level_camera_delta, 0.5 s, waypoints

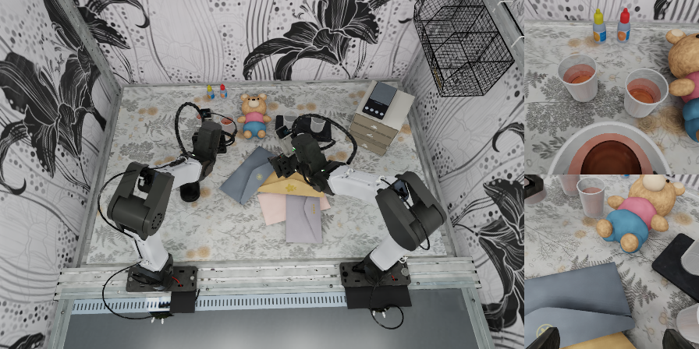R 54 882 530, -48 59 65, 80 0 60, 76. L -171 894 615, -4 55 84, 100 -2 6, 49. Camera 995, 0 89 46, 100 0 0

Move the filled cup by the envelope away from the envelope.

R500500500500500500501 L363509583494498502498
